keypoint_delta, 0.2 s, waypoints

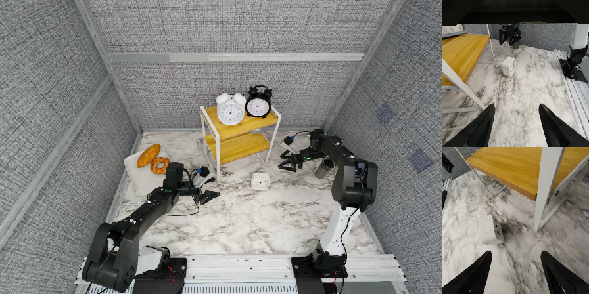R 292 757 542, -77 62 14, 36 23 91, 76. L -26 720 386, 91 35 24, 29 -10 -95, 71. Camera 880, 0 77 64, 100 0 0

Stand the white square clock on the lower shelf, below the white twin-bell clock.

R460489461549540456501520462 L500500500501500496499501504
